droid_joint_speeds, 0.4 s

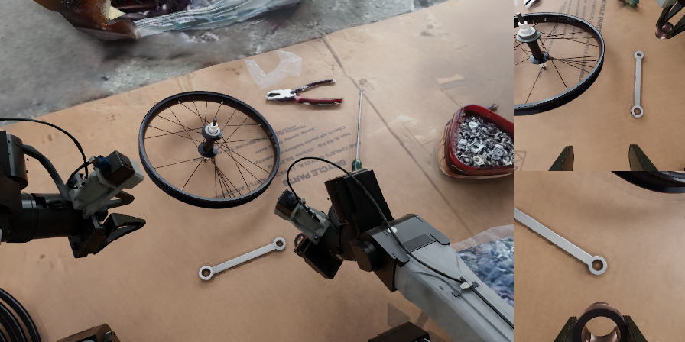R joints 22 61 33 -38 -15 -29, 198 -103 80, 26 39 -88, 81 -58 -1, 37. L joints 19 63 56 -73 43 75, 211 182 199, 34 -60 -72, -86 -50 1, 46. Camera -1 -5 697, 50 -1 -87, -1 -100 1

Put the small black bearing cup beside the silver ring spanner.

[0.73, 0.06, -0.18, 0.36, 0.30, 0.59, 1.00, 0.00, 0.00, 0.00, 0.00, 0.00, 0.00, 0.50]
